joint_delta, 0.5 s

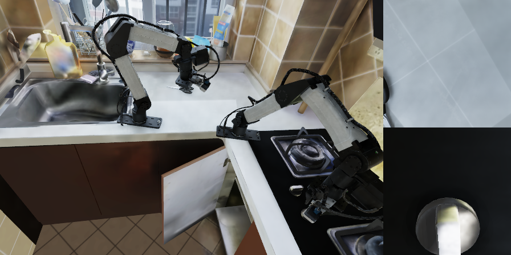R joints -148 126 104 -69 2 74, -357 -449 49, 0 4 -100, 67 74 3, 45. L joints -63 72 54 -59 -15 47, 149 33 117, 32 -7 -94, -90 30 -33, 0. Camera -760 -41 663, 76 3 -65, 11 -99 8

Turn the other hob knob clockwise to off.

R495519503514516481501 L489510522480531509500
